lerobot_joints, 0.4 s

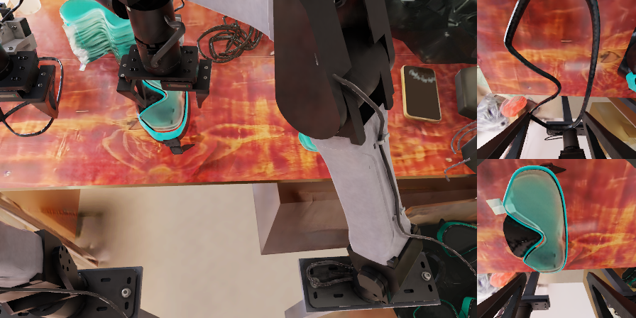R joints 46 125 115 -80 1 50, 292 75 109, 0 -1 -100, -7 -100 1, 92. L joints 13 89 73 -74 1 12, 256 294 132, -1 0 -100, 3 -100 0, 79. Camera -81 -2 558, 49 -6 -87, -6 -100 3
{"right_j1.pos": 46.0, "right_j2.pos": 124.6, "right_j3.pos": 114.6, "right_j4.pos": -79.6, "right_j5.pos": 1.0, "right_j6.pos": 49.9, "right_grip.pos": 100, "left_j1.pos": 13.3, "left_j2.pos": 88.7, "left_j3.pos": 73.0, "left_j4.pos": -74.4, "left_j5.pos": 0.8, "left_j6.pos": 12.2, "left_grip.pos": 86}

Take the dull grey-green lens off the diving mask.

{"right_j1.pos": 46.8, "right_j2.pos": 125.5, "right_j3.pos": 115.3, "right_j4.pos": -79.9, "right_j5.pos": 0.6, "right_j6.pos": 47.0, "right_grip.pos": 100, "left_j1.pos": 13.3, "left_j2.pos": 88.7, "left_j3.pos": 73.0, "left_j4.pos": -74.4, "left_j5.pos": 0.8, "left_j6.pos": 12.2, "left_grip.pos": 81}
